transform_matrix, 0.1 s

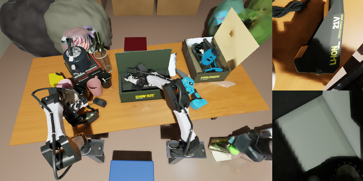R 421 18 21, 20 43 -88, 92 -39 2, 30. L 149 342 128, 12 -13 -98, -70 -71 1, 91. Camera -190 -26 978, 52 3 -85, 2 -100 -2
right matrix: 0.337 0.920 0.199 0.421 0.813 -0.391 0.432 0.018 0.475 0.016 -0.880 0.021; gripper: 0.030
left matrix: 0.704 -0.699 0.125 0.149 -0.687 -0.715 -0.131 0.342 0.181 0.006 -0.983 0.128; gripper: 0.091

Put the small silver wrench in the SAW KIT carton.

right matrix: 0.340 0.917 0.208 0.419 0.814 -0.398 0.423 0.020 0.471 0.026 -0.882 0.023; gripper: 0.029
left matrix: 0.703 -0.700 0.126 0.149 -0.688 -0.714 -0.132 0.342 0.182 0.006 -0.983 0.128
